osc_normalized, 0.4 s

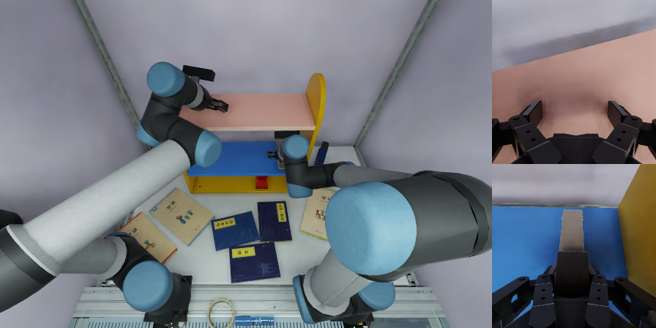R 500 -114 188, 58 1 -81, 1 -100 0, 32. L 519 152 432, 65 -23 -73, -34 -94 0, 78. Camera -133 32 898, 64 1 -77, 0 -100 -1

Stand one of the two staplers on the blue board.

[0.004, 0.001, -0.016, 0.000, -0.005, -0.006, -0.14, 0.000, 0.000, -0.004, 0.000, 0.000, 0.000, -0.84]
